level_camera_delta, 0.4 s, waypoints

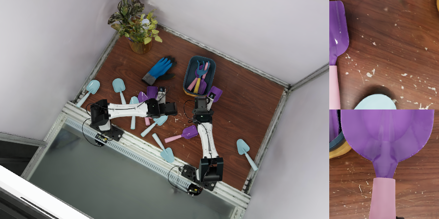R 231 1353 316, 29 87 40, 85 -4 -52, 23. L -7 1346 337, 16 89 42, 98 -11 -13, 47. Camera 1482, 0 97 23, 100 0 0

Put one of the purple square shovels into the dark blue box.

R483490609506478503494 L424516452498489514501
